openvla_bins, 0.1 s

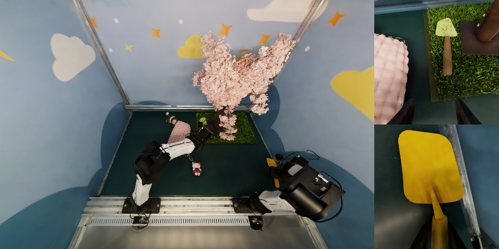R 580 326 752, 25 42 87, 94 10 -32, 27. L 81 85 828, 9 -16 98, 99 12 -7, 53. Camera 799, 1 -64 -77

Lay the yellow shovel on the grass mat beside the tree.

128 128 127 128 128 128 0 128 128 128 128 128 128 146
